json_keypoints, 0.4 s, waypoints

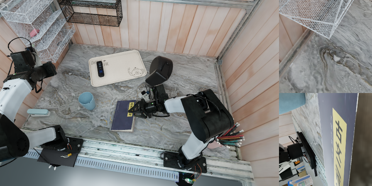R 197 -22 63, -18 88 -43, -7 -45 -89, 35. L 322 446 197, 72 33 -61, 45 -89 5, 65. Camera -109 -102 760, 53 7 -85, 14 -99 0
{"right": {"points": [219.1, -127.8, 114.5, 199.1, -9.4, 87.2, 195.3, -34.1, 38.2]}, "left": {"points": [235.2, 405.6, 269.5, 341.0, 408.0, 198.8, 302.5, 483.5, 194.7]}}

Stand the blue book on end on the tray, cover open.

{"right": {"points": [226.1, -119.0, 128.7, 209.5, 0.2, 102.7, 209.2, -23.3, 53.1]}, "left": {"points": [235.4, 405.5, 269.6, 341.2, 407.7, 199.0, 303.0, 483.1, 194.8]}}
